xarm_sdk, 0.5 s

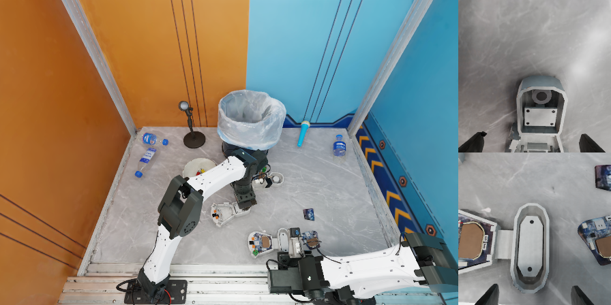R 107 -145 58, 64 -1 -77, 3 -100 3, 61. L 305 14 70, 0 0 -100, -95 -31 0, 80. Camera -123 51 882, 63 1 -77, 1 -100 -1
right.set_servo_cartesian([106.6, -144.5, 58.0, 177.5, -39.4, 3.2])
right.set_gripper_position(556)
left.set_servo_cartesian([305.3, 14.2, 70.3, 179.9, -0.2, -71.8])
left.set_gripper_position(735)

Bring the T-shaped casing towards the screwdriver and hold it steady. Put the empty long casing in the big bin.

right.set_servo_cartesian([118.6, -139.9, 70.5, 179.9, -44.6, 1.1])
right.set_gripper_position(549)
left.set_servo_cartesian([304.8, 15.5, 70.0, 179.6, 0.3, -71.7])
left.set_gripper_position(742)
